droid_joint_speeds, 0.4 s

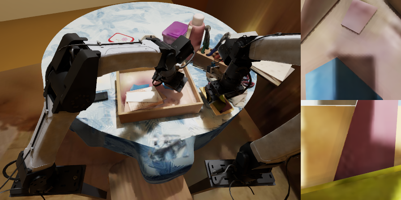R joints 3 91 58 -58 0 -11, 262 -296 55, 0 0 -100, 24 -97 0, 80. L joints -53 133 112 -45 -8 -16, 351 -114 56, 35 -24 -90, -58 -81 -1, 85. Camera -86 -1 547, 58 -4 -81, -4 -100 2

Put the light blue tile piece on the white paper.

[0.00, 0.00, 0.00, 0.00, 0.00, 0.00, 0.58, 0.00, 0.00, 0.01, 0.00, 0.00, 0.00, 0.12]
